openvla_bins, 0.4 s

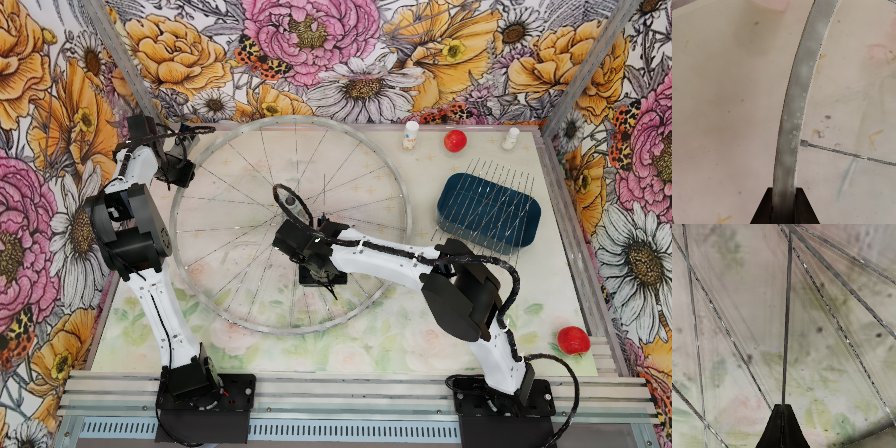R -30 120 942, -3 30 95, 100 0 3, 2. L -386 -129 1074, 14 4 99, 93 34 -14, 13. Camera 928, -1 -51 -86

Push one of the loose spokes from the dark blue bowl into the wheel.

128 125 135 129 127 128 0 128 128 128 128 128 128 22
